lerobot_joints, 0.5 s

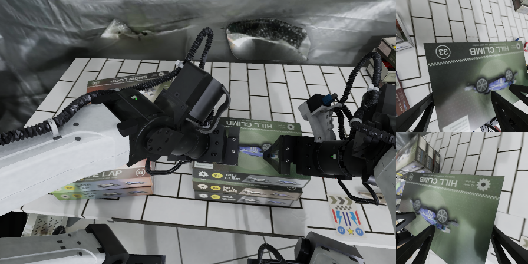R joints -20 48 39 -57 -35 -17, 201 -161 136, 50 43 -75, 19 -90 -38, 94. L joints -44 62 47 -38 -1 -34, 211 -10 144, 44 -40 -81, -25 -92 32, 94. Camera -90 7 558, 64 3 -77, 4 -100 -1
{"right_j1.pos": -19.6, "right_j2.pos": 47.7, "right_j3.pos": 38.8, "right_j4.pos": -57.3, "right_j5.pos": -34.9, "right_j6.pos": -17.2, "right_grip.pos": 100, "left_j1.pos": -43.8, "left_j2.pos": 61.9, "left_j3.pos": 46.6, "left_j4.pos": -38.5, "left_j5.pos": -0.9, "left_j6.pos": -33.8, "left_grip.pos": 100}

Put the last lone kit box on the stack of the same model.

{"right_j1.pos": -17.8, "right_j2.pos": 44.8, "right_j3.pos": 34.2, "right_j4.pos": -54.8, "right_j5.pos": -38.4, "right_j6.pos": -15.7, "right_grip.pos": 100, "left_j1.pos": -44.4, "left_j2.pos": 60.2, "left_j3.pos": 42.1, "left_j4.pos": -29.4, "left_j5.pos": 4.7, "left_j6.pos": -32.7, "left_grip.pos": 100}
